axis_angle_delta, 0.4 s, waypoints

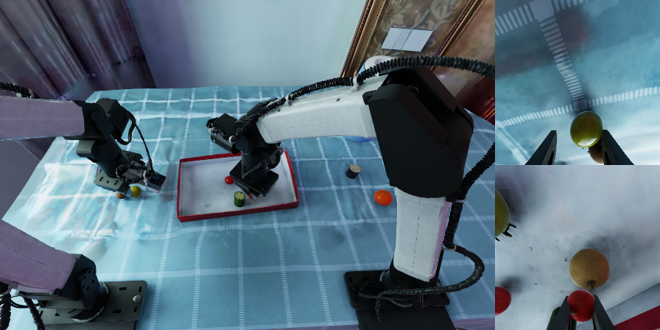R 234 -24 23, 0 -1 -100, -60 -80 1, 20. L 262 294 29, 4 0 -100, -95 31 -4, 44. Camera -73 9 551, 61 -3 -80, -4 -100 1

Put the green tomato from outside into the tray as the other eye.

right position: -0.1 -0.2 -0.2; rotation: 0.04 0.86 -0.50 0.6; gripper: 1.8
left position: -0.8 0.0 -1.3; rotation: 0.05 0.99 -0.15 2.2; gripper: 3.5
